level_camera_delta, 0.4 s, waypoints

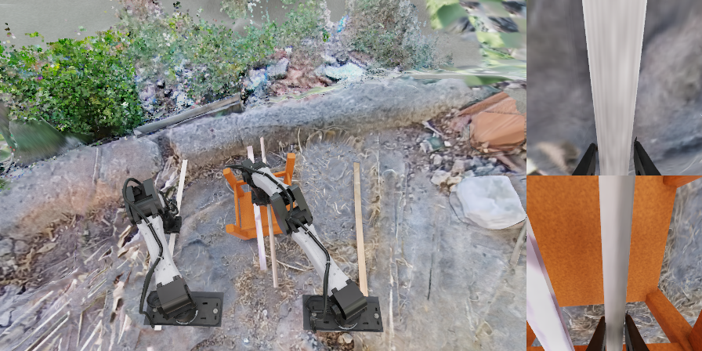R -5 1178 571, 22 98 0, 97 -22 8, 15. L -421 1295 496, 1 100 -4, 100 -1 1, 31. Camera 1330, -2 86 52, 100 2 0

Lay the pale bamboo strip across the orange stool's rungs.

R499491501500500500509 L499500500500500500469
